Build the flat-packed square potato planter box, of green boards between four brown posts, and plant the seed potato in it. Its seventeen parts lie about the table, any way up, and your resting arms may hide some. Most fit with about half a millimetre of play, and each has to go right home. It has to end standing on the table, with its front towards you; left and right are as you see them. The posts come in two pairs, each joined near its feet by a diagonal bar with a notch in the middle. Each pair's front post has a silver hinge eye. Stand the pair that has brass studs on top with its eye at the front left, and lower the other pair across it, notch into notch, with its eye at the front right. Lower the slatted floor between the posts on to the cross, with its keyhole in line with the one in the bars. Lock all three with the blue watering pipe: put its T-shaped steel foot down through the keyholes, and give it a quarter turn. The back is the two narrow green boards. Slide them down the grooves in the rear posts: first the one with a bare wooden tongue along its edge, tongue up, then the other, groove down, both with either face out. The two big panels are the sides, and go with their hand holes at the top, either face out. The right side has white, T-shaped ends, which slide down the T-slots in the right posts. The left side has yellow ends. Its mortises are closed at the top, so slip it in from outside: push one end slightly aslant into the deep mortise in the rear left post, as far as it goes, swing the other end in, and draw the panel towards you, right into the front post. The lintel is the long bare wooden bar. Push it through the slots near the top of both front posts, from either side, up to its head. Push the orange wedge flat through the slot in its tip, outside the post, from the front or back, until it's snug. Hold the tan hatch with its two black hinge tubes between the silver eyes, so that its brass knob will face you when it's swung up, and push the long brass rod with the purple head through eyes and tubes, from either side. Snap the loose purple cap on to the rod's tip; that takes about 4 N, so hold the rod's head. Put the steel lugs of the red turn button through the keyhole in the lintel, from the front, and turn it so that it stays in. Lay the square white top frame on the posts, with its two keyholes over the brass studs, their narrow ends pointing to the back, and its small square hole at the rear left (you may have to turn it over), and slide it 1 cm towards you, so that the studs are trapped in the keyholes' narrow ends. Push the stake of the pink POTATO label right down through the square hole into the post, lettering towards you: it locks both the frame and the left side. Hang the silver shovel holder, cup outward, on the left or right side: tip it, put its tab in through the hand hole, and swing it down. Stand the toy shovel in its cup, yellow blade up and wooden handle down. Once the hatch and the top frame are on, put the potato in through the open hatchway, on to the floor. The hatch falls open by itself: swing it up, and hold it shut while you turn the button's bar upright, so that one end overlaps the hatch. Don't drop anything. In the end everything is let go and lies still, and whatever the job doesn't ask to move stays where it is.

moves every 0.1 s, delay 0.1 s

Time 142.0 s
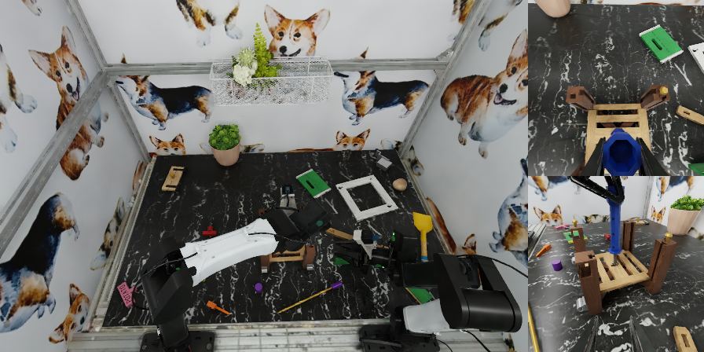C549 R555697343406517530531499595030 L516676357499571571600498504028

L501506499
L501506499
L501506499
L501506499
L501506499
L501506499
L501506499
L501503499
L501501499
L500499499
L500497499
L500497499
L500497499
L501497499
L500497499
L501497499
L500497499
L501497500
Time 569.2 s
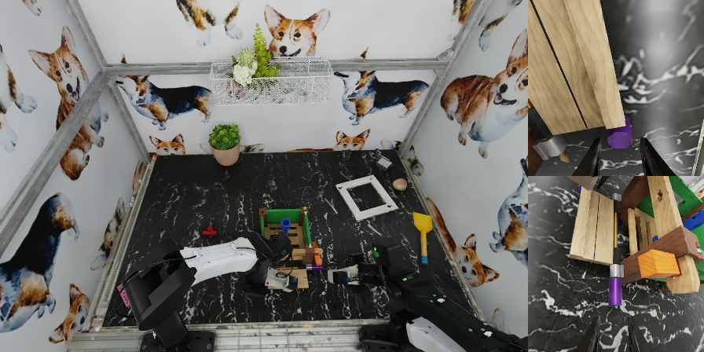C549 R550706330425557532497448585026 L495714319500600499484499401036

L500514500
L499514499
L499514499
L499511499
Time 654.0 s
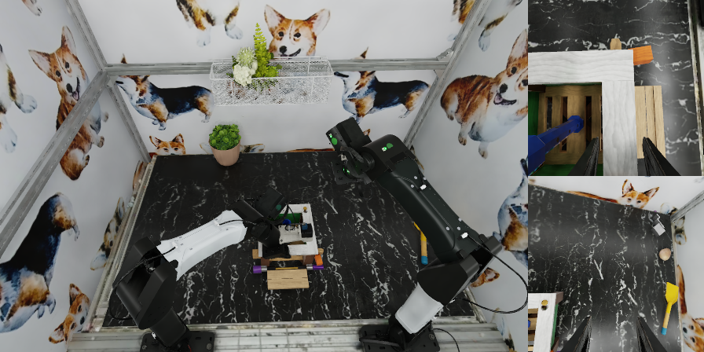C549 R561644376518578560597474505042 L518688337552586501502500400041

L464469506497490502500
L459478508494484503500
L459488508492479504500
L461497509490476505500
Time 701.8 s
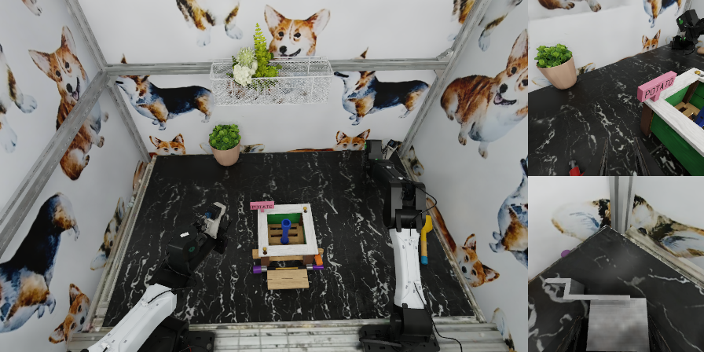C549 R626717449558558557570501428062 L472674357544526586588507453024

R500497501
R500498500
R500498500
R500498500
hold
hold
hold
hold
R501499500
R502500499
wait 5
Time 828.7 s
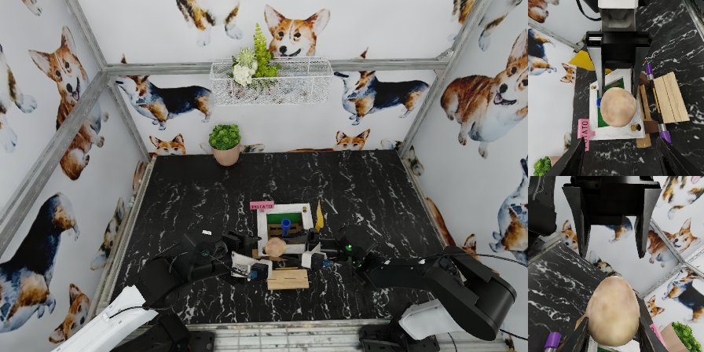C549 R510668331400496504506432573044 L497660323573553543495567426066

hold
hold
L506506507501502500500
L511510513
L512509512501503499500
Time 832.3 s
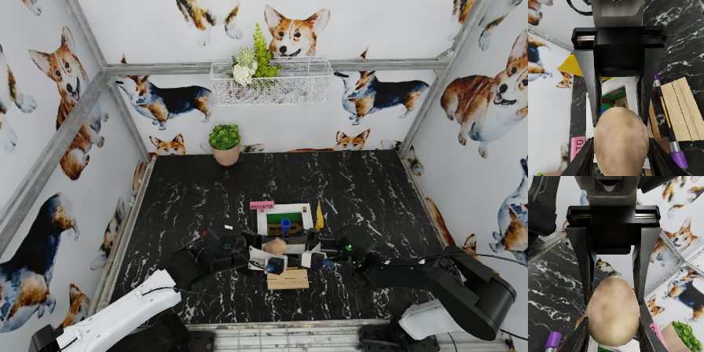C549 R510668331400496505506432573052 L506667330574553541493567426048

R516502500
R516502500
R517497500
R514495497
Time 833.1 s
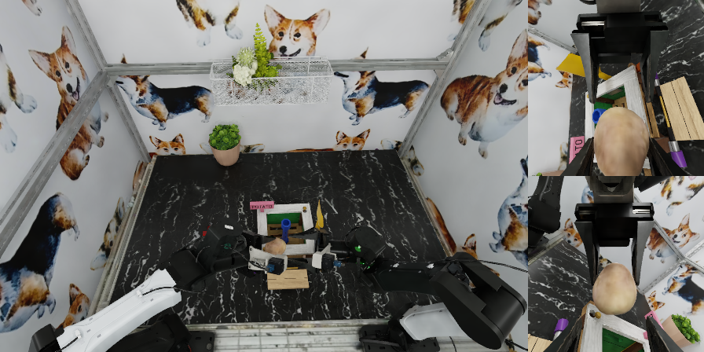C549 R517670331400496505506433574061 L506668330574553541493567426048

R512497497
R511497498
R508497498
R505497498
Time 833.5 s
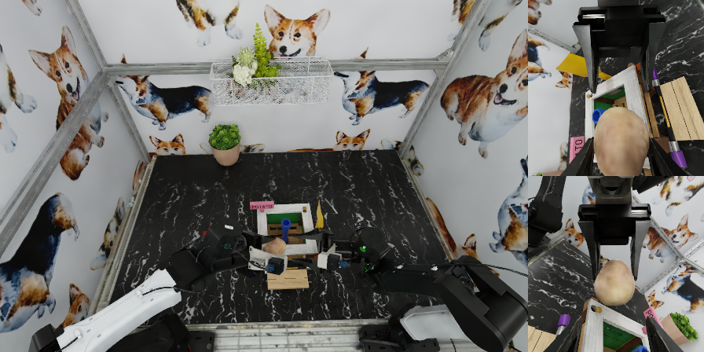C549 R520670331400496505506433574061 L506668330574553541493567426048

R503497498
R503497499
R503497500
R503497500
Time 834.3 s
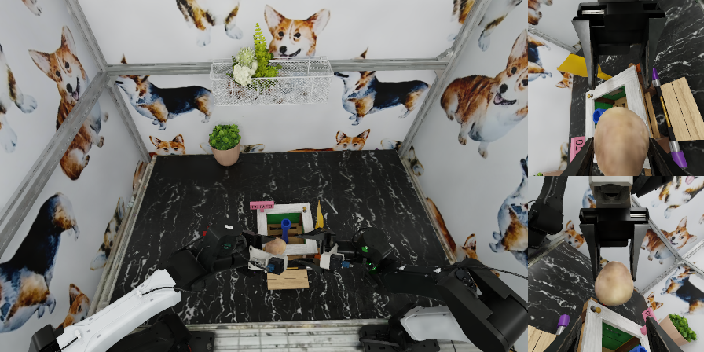C549 R521669330400495504506433574061 L506667330574553541493567426048

hold
R509499499494503497500 L501501498498494494490
R517498498487506494500 L502502496496488489490
R523502496481509492500 L503505494495483485490
R523514497475509490500 L502509497494479483490
R522532499468510487500 L502509501494476482490
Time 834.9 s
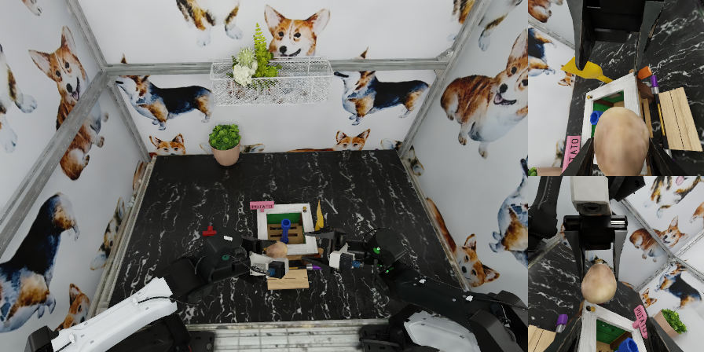C549 R526663328401495510510435575061 L507668326575548545504565424048

R522541501465511486500 L501507504494474481490
R523543500466511487500 L500505506494473480490
R524544499467511487500 L499505507495472479490
R525547498467511487500 L498507507495472478490
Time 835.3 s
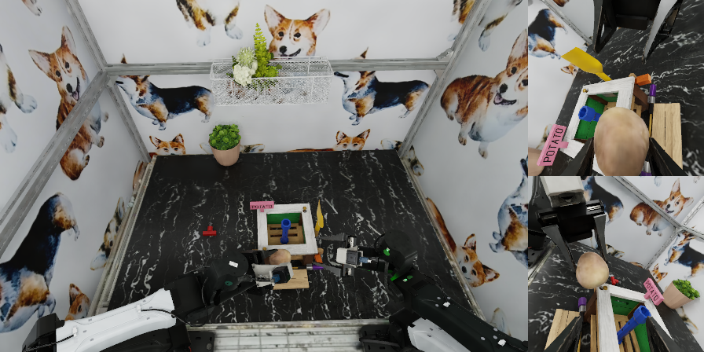C549 R534668328402508520514454587061 L509671323573541555527557423048

R525549496467510488500 L498509506495472478490
R525550494468510488500 L497512506494471478490
R525550491469509489500 L496512506494471478490
R523552488471508490500 L494512506495472478490
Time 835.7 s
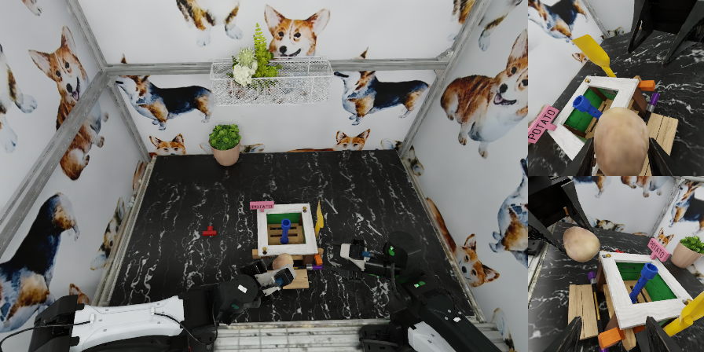C549 R542679329407523530524475594061 L512675320566533568551546428048

R522553487474507491500 L492512506496473479490
R516544487479504493500 L491510507497477482490
R509528489487500496500 L491513505497477482490
R502514491493498498500 L491518503496476481490
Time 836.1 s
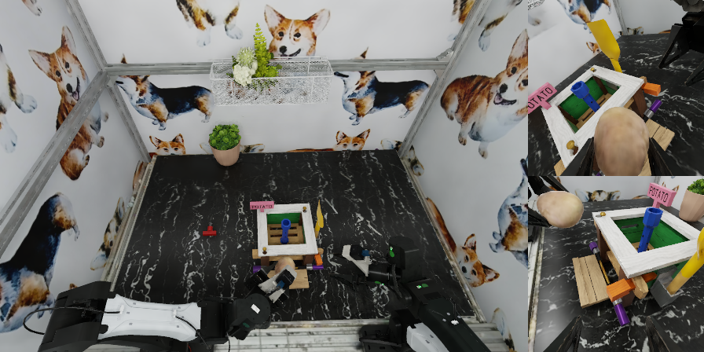C549 R549692328413538532533495594061 L513679320556527578571533438048

R499507492496497499500 L492528500496475481490
R498504492497496500500 L491534500495474481490
R499503494498497500500 L489537501496474480490
R498503494498497500500 L490534501497475480490
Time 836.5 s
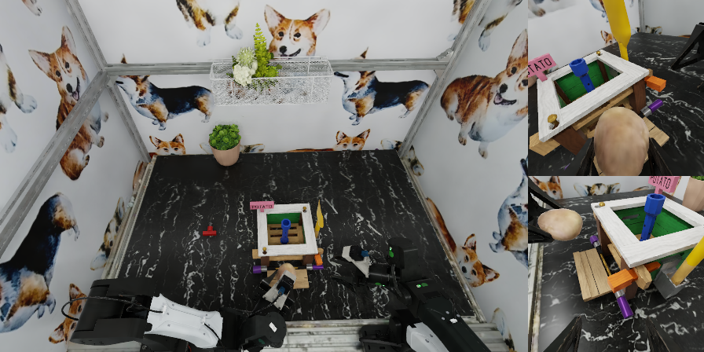C549 R550694327414540531533498594061 L514689318544525586585519451048

R498502495498497500500 L491528502498478481490
R499501497 L491514503500484485490
R499501498 L489513507501487490490
L487514509502489495490
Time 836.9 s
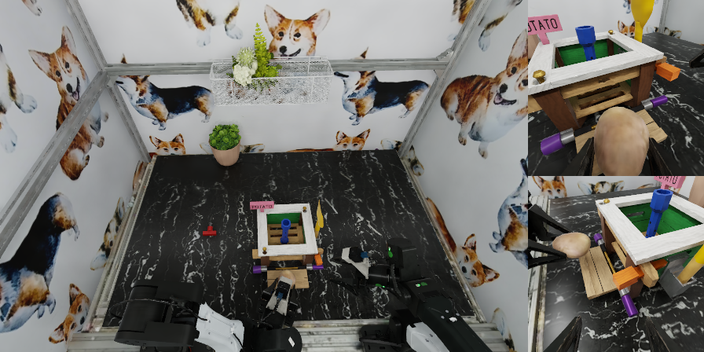C549 R550695325413541528531500595061 L515698317534524591594502465048

R499497501 L489518509502491498490
R500497501 L490515508503493499490
R500497501 L490511510503494500490
R500497501 L490508512503494501490
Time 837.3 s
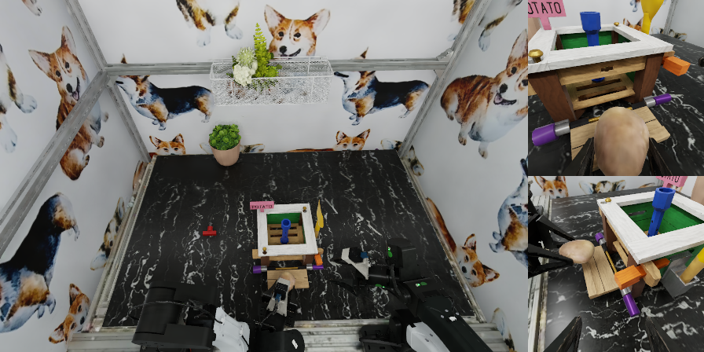C549 R550695325413541528531501595061 L515702317531523592595497468048

R500497501 L489507513503494502490
R500497502 L490508512503495504490
R500497502 L490509512503497505490
R500497501 L491510512503497505490
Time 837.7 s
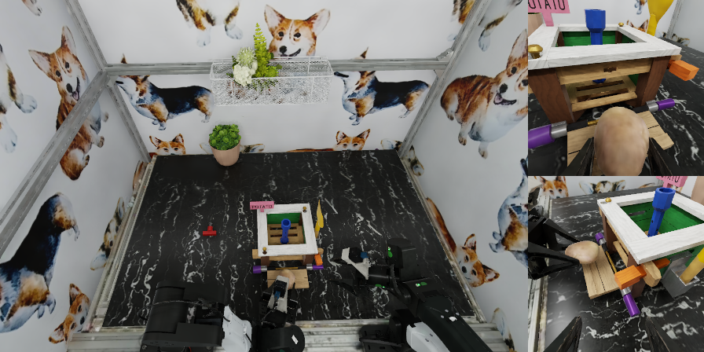C549 R550695325413541528531501595061 L516703320529522593596494471048

R500498501 L491509509503498506490
L489509506502498506490
L489508504502498507490
L488509504502498507490
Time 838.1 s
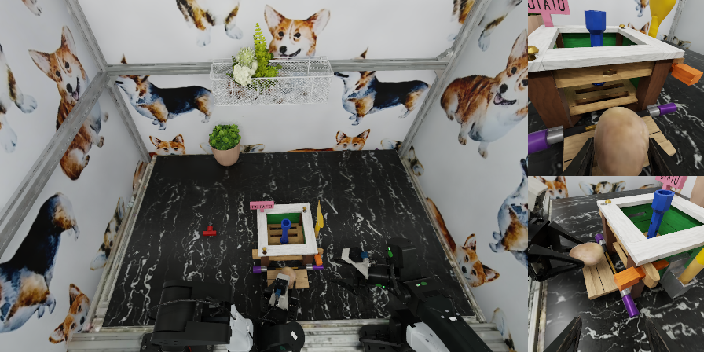C549 R550695325413541528531500595061 L516703321529520593596493472048

L488509504502498507490
L487509504502498507490
L487509504501498507490
L490506503501498505490
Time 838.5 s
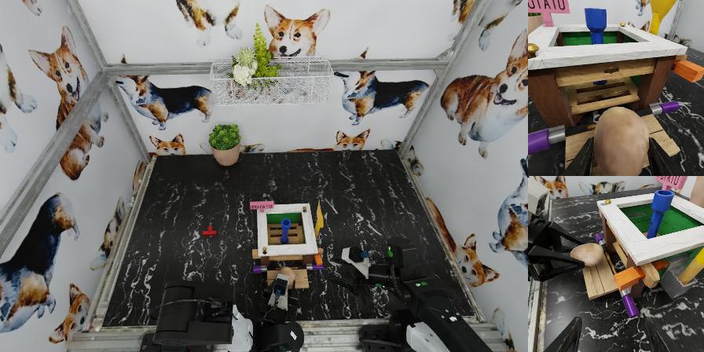C549 R550695325413541528531500595061 L515704322528521594596495472048

L494502502501499503490
L496502501
L497501501
hold
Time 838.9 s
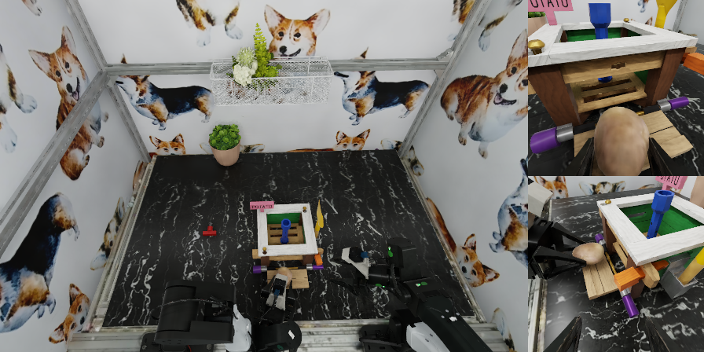C549 R550695325413541528531500595061 L514706322527521594596499472048

hold
hold
hold
L502499504
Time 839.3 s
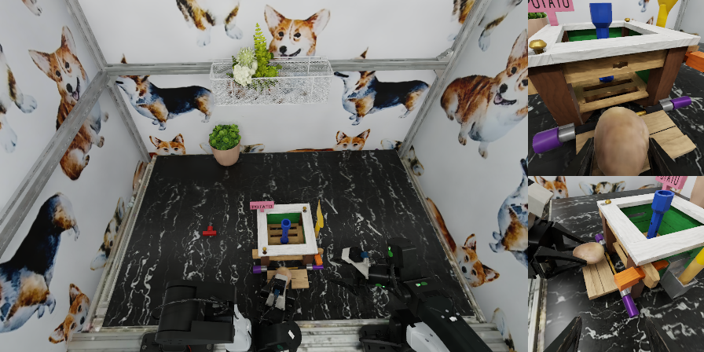C549 R550695325413541528531500595061 L513706322527521594596500473048

L503499508
L504499513500499499490
L507499514
L511499515499502498490
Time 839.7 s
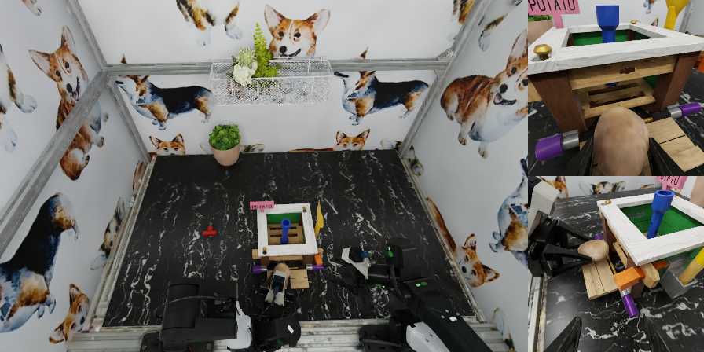C549 R550695325413541528531500595061 L512706326523520595597501476048

L515499516499504497490
L518498520499504496490
L521497523499505496490
L522495522499505496490
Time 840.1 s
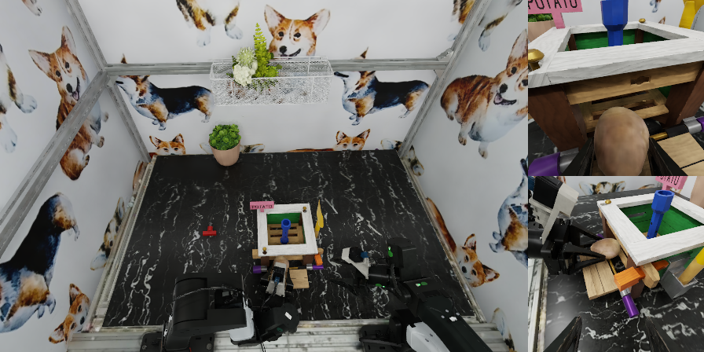C549 R550695325413541528531500595061 L512706332520520596598502479048

L522495520500506496490
L519496511500506497490
L517497509499506497490
L516496508499506497490
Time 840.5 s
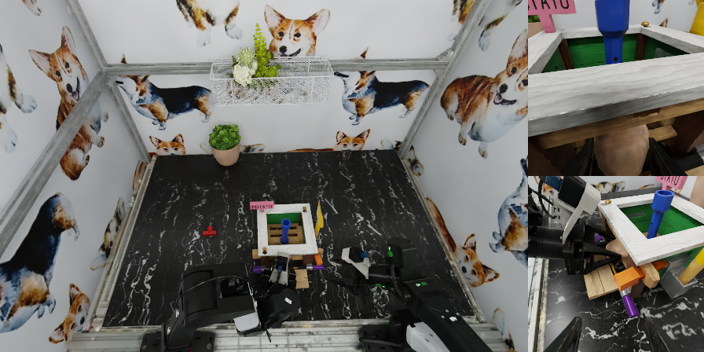C549 R550695325413541528531500595061 L515706339520520596598501479048

L516496507499505496490
L515496507499505497490
L515497506499505497490
L514497507500505497490
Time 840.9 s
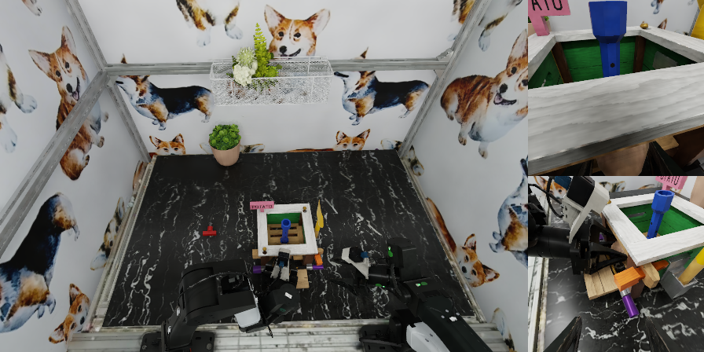C549 R550695325413541528531500595061 L516706342521520596598501478048

L514498506500505497490
L513501504500505497490
L514502503499505496490
L513501502499504496490
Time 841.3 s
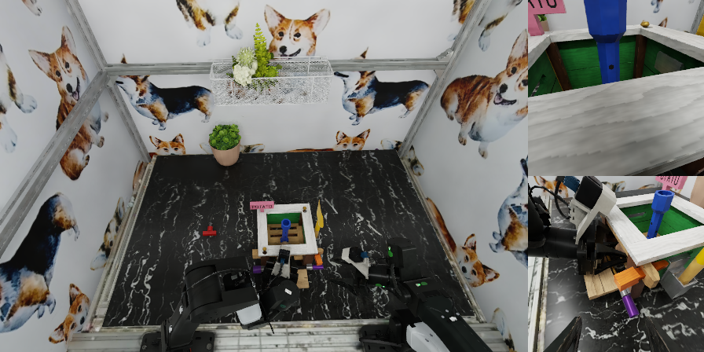C549 R550695325413541528531500595061 L516707344521520596598502478048

L513499501500504496490
L511499499499504497490
L511499499499504497490
L510499499499504497490
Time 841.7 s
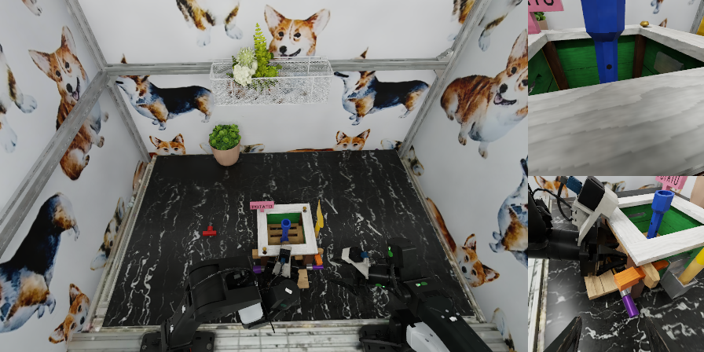C549 R550695325413541528531500595061 L517707345521520596598501478048

L510499499499504497490
L509499499499504498490
L506499499500503498490
L504499499
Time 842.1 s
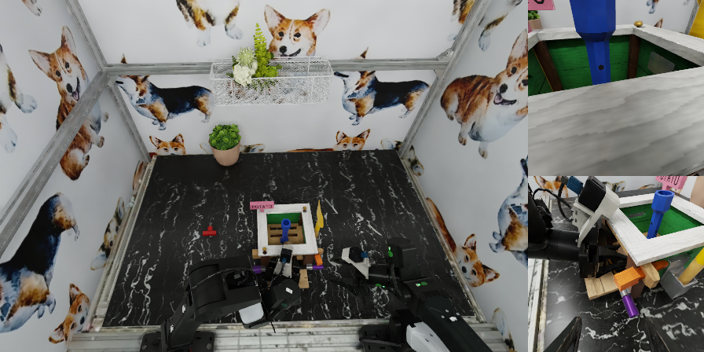C549 R550695325413541528531500595061 L519707344524520595597499475048

hold
hold
hold
hold
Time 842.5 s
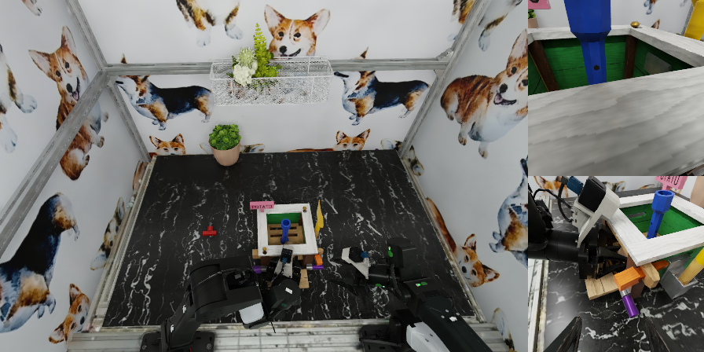C549 R550695325413541528531500595061 L520707344526520595597498474048

hold
L499500500500500501514
L499500500500500501511
L499500500500500501510
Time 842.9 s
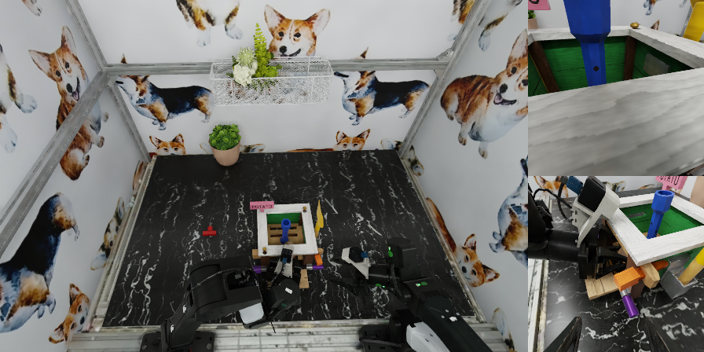C549 R550695325413541528531500595061 L520707344526520595597498474054

hold
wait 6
L496498486
L493495472
L489491460
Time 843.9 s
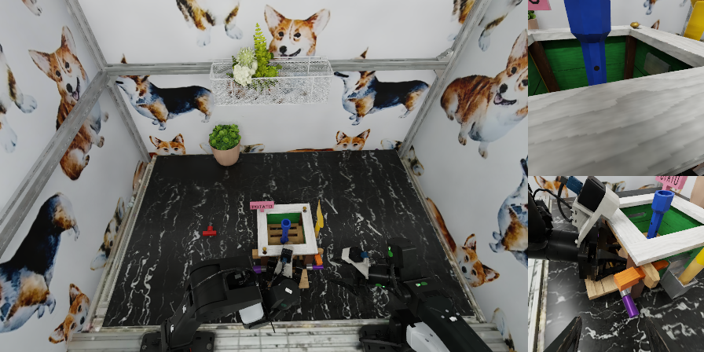C549 R550695325413541528531500595061 L519707343526520595597499474059

L487486455
L485487465500497498500
L480485472498495499495
L478483475497494501495
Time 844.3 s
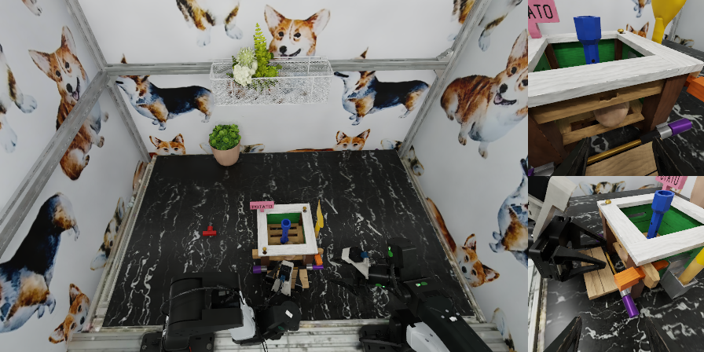C549 R550695325413541528531500595061 L518702330530520593595498470058

L474479479495495502494
L471480484493495504500
L464481493489494506500
L460480499486494508500
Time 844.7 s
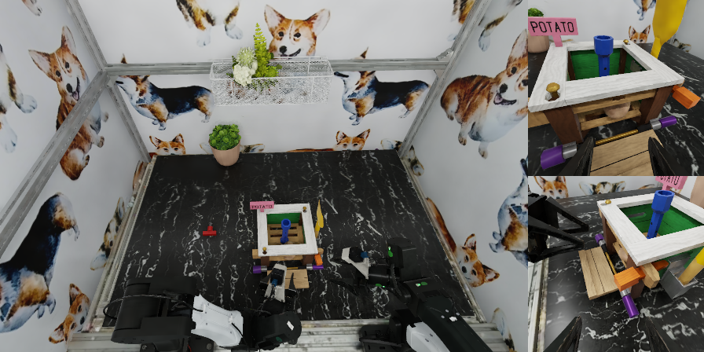C549 R550695325413541528531500595061 L513693323528524593596493473051

L454479506481494509495
L449481512477495510495
L449488517475496512494
L453494516474498512500
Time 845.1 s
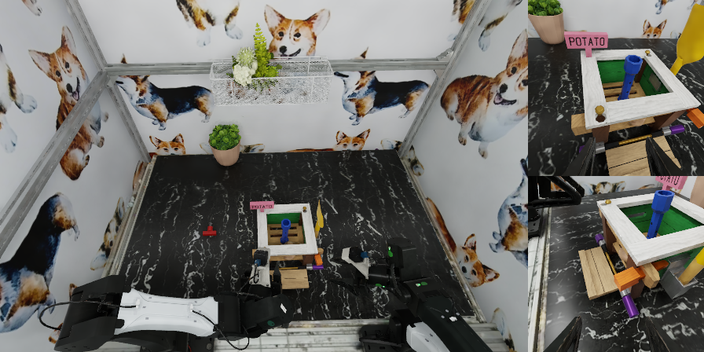C549 R550695325413541528531500595061 L502681327522539589597488481046

L465502509477501512500
L469503509477503511500
L471500511477503509500
L475497510480503506500
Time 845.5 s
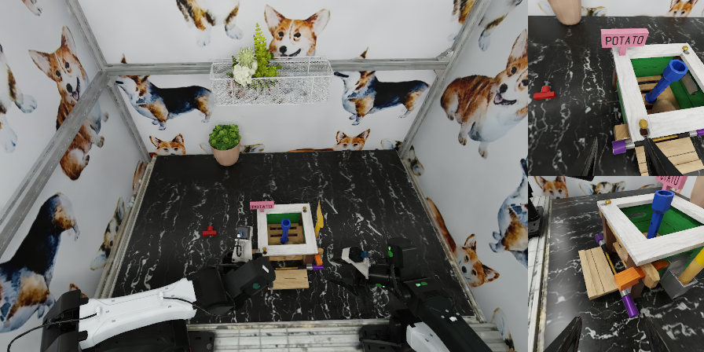C549 R550695325413541528531500595061 L489679334514558580599491489043

L477495511480503504500
L477496513478504504500
L479497512481504503500
L481499514480504503494
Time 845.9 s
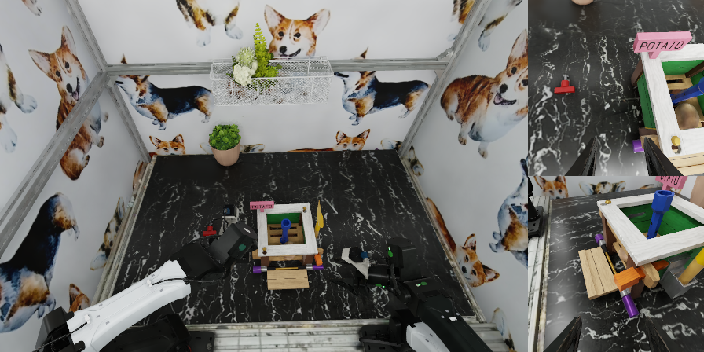C549 R550695325413541528531500595061 L479676342509572568600492496043

L480503513478505503494
L483502513480504503500
L481502516480504502500
L481504515479504501500
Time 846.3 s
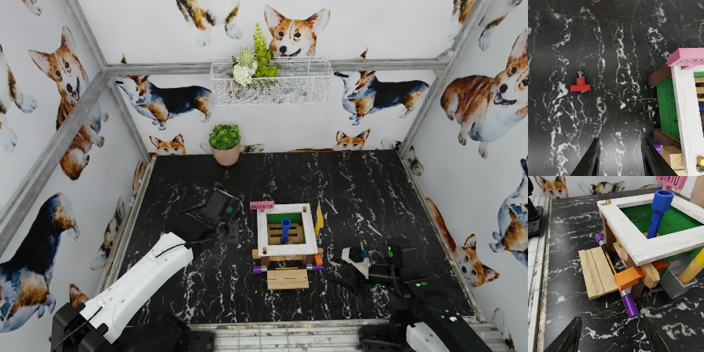C549 R550695325413541528531500595061 L471675350505584554600494499038

L482504514481503501500
L481508515480502501500
L481510515479503501500
L481510516481502501500
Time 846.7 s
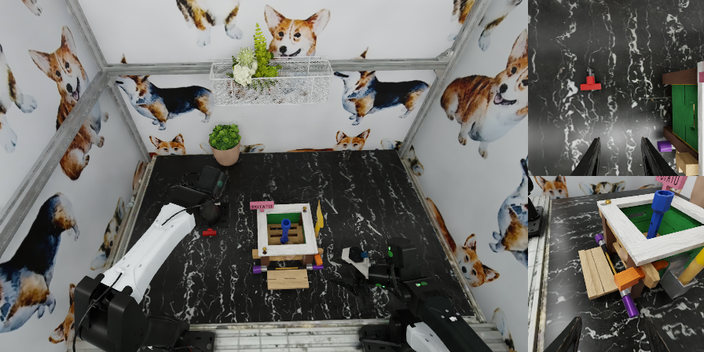C549 R550695325413541528531500595061 L464677358504593538600496501038

L481516516481501500500
L482520513481501500500
L481523515481500500500
L483529514483500501500
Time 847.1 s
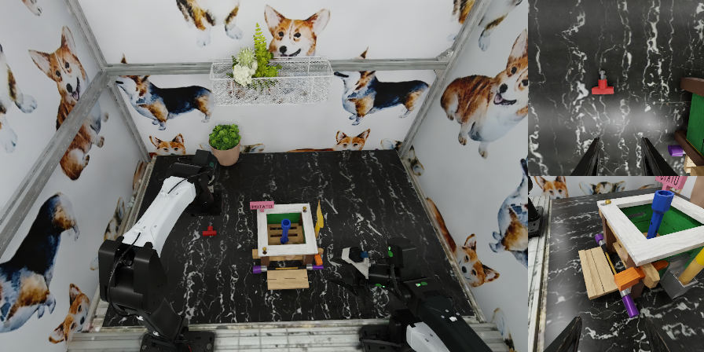C549 R550695325413541528531500595061 L457682367502598521600497504038

L486534511485500500500
L489534508486501500500
L493525505490500500500
L496522503493500500500
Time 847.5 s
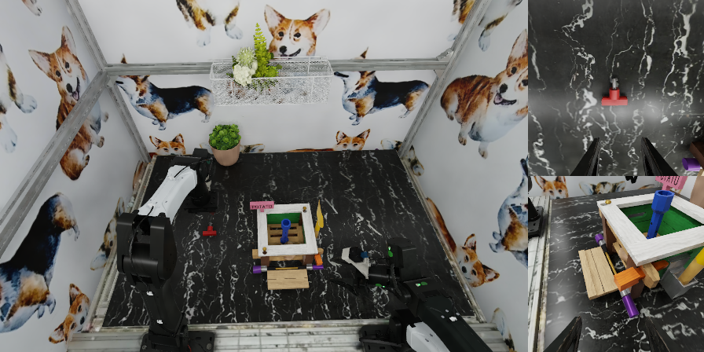C549 R550695325413541528531500595061 L451693372500600507600500505038

L499519500496500499500
L499520501497500499500
L498522499496500499500
L498522498495500499500
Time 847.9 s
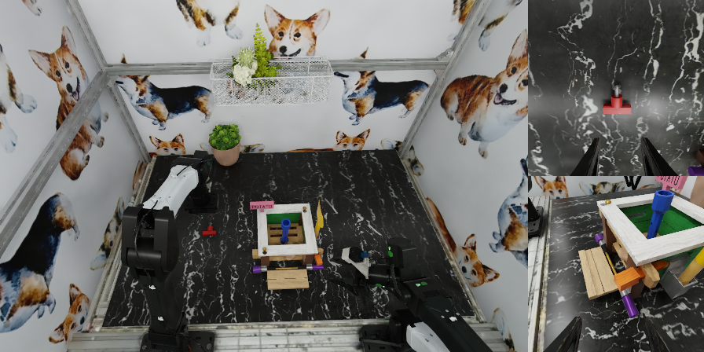C549 R550695325413541528531500595061 L451697374500600505600500505038

L499520498496500499500
L500517498496499499500
L500516497496499499500
L500516497496499500500
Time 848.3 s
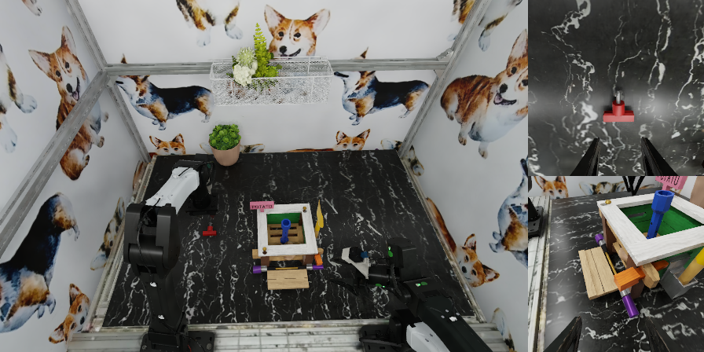C549 R550695325413541528531500595061 L450701375500600504600500504038

L499517496496499500500
L499515495496499500500
L499512494496499500500
L499509494496499499500
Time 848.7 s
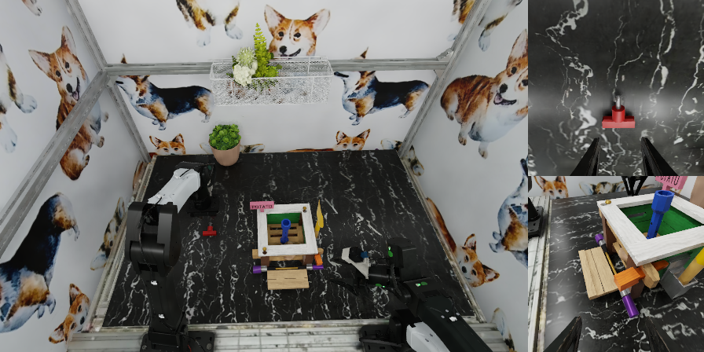C549 R550695325413541528531500595061 L450704375500600504600500504038

L499508494496499499500
L499507494496499500500
L500507494496499500500
L500507494496500500500
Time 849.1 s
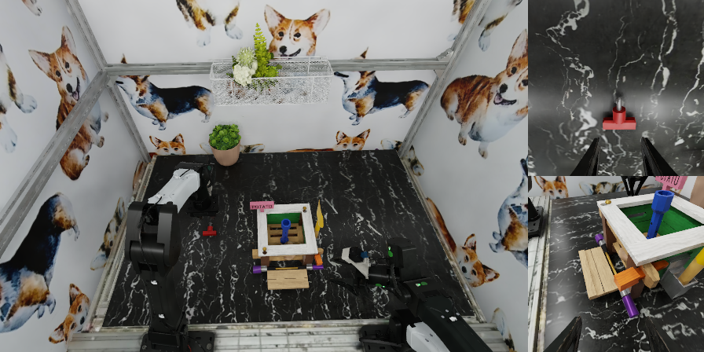C549 R550695325413541528531500595061 L450705375500600504600500505038

L501505494497500500500
L500502495
L501500497
L501499498
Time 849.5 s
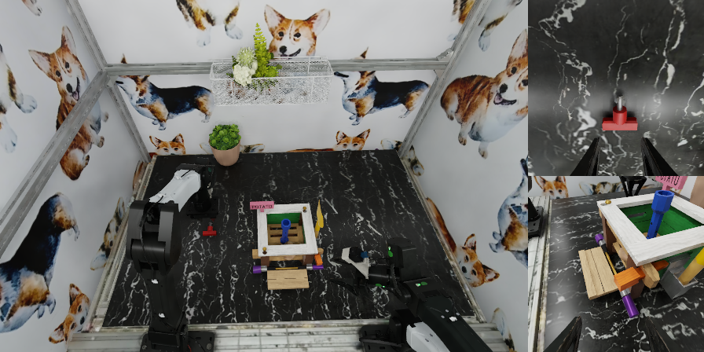C549 R550695325413541528531500595061 L450706374500600501600500505038

hold
hold
hold
hold
